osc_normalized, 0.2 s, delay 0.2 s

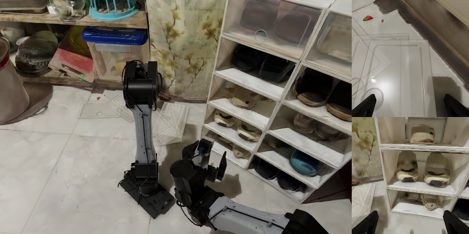R 182 193 178, 96 25 -9, 25 -97 2, 90. L 262 684 19, -3 73 -69, 100 3 -1, 95. Camera -196 5 786, 50 45 -74, 67 -74 0

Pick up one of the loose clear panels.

[0.000, 0.000, 0.000, 0.000, 0.000, 0.000, -0.89, 0.000, 0.000, 0.002, 0.001, -0.005, 0.000, -0.70]
